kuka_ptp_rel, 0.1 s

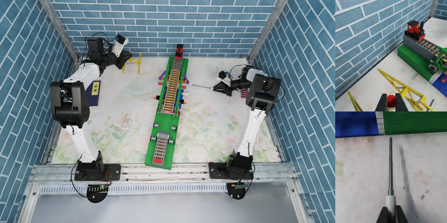R joints -17 138 102 -56 -56 -93, 466 -295 37, 21 80 -56, 97 -26 -1, 12. L joints -1 112 86 -3 41 25, 538 183 223, 65 -67 -37, -74 -67 -8, 12. Camera -171 13 890, 49 -3 -87, -1 -100 2

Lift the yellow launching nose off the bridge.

R: GRIP(0.0)
L: PTP_REL {A1 0.57, A2 0.31, A3 -1.05, A4 -0.49, A5 0.68, A6 0.52}
L: GRIP(0.0)
